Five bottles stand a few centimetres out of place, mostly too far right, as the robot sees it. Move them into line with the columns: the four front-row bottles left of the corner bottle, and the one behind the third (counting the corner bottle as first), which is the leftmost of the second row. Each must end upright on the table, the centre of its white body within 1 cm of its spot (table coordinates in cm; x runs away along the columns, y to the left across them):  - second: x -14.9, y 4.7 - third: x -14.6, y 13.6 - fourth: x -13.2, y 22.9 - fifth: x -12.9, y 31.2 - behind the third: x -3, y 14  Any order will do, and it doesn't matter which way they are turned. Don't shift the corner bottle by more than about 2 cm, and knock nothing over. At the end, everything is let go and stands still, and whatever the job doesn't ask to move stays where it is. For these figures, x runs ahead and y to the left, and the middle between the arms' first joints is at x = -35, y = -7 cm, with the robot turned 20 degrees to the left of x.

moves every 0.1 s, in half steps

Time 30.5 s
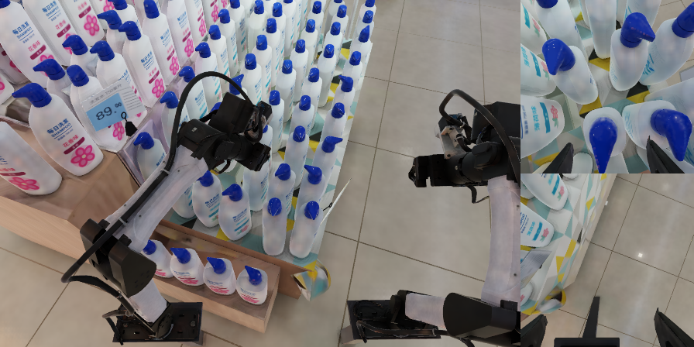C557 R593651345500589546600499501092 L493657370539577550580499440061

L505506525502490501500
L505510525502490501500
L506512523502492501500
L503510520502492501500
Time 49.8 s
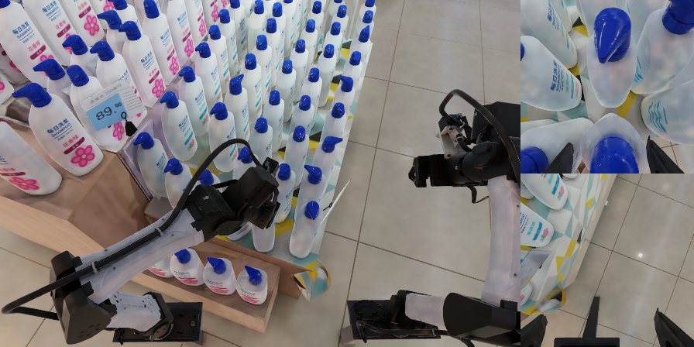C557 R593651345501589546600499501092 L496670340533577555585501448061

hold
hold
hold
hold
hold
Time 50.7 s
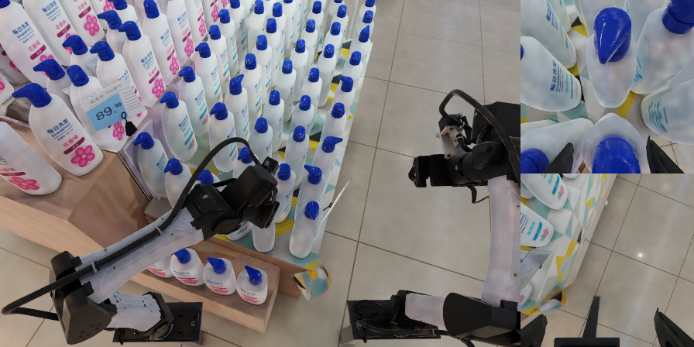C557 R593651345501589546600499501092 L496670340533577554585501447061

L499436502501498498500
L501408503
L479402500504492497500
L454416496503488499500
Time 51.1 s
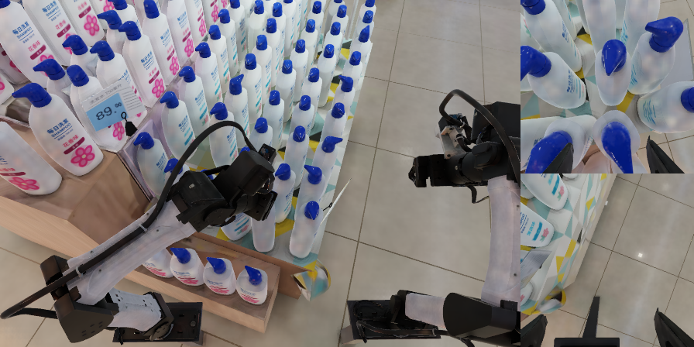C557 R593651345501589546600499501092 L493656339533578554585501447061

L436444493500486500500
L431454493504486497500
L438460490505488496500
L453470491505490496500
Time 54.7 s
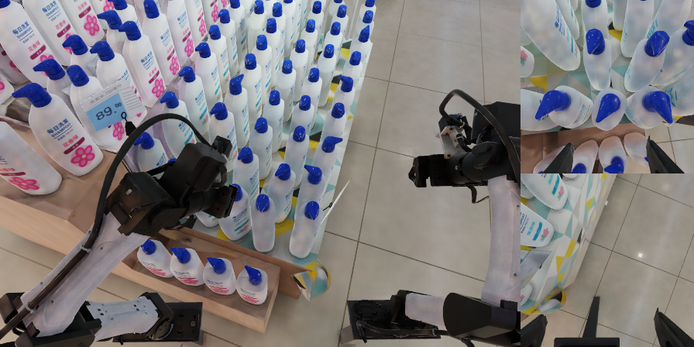C557 R593651345501589546600499501092 L473647336527577558590500457061

done
